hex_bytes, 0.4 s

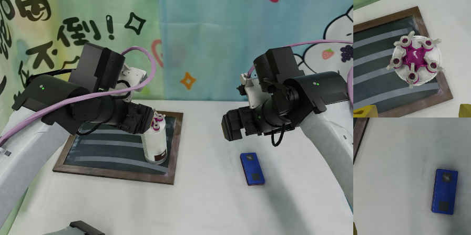R 172 465 370, -10 89 45, 97 0 23, 90. L -107 436 386, 26 77 58, 91 0 -41, 60. Camera 726, -1 76 65, 100 1 0

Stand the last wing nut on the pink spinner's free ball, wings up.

8008008008008008000CE8057FA8058008008005DC
